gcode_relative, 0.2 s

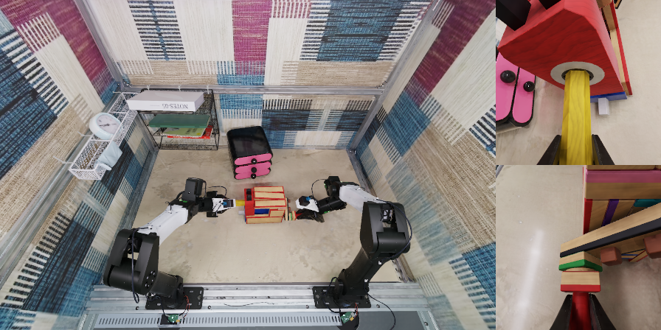R 290 -181 73, -6 77 -63, 100 6 -1, 17. L 327 121 112, 34 -75 -57, -88 -4 -47, 25. Camera -105 47 911, 63 -1 -78, -1 -100 1

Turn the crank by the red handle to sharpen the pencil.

T1 G91 G1 X-5.1 Y-0.2 Z22.6 A-0.1 B0.1 C0.0 S0.2
T2 G91 G1 X0.1 Y0.6 Z-0.1 A0.0 B0.0 C0.0 S0.0
